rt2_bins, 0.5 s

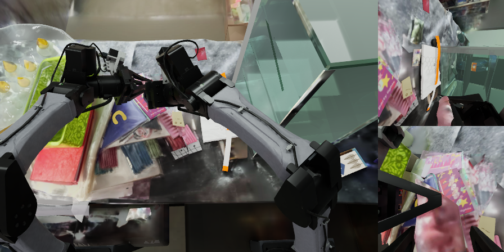R 426 70 181, 41 52 -75, 31 -85 -43, 67. L 461 99 184, 33 -83 -46, 8 -46 89, 11. Camera 74 -8 773, 40 -1 -92, -3 -100 0

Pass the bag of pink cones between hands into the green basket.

0 140 85 144 100 102 88 65 142 156 128 145 134 125 255
